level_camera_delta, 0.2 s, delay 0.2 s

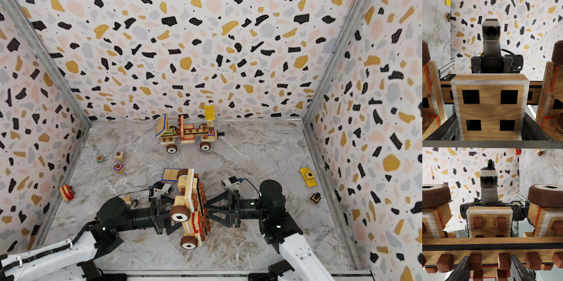R -26 651 275, -100 5 2, 5 99 -15, 45. L -96 653 267, 99 -3 11, -4 -99 16, 63. Camera 907, -2 77 63, 100 3 0

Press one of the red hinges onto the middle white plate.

R500500500500500500455 L503501506499501500459
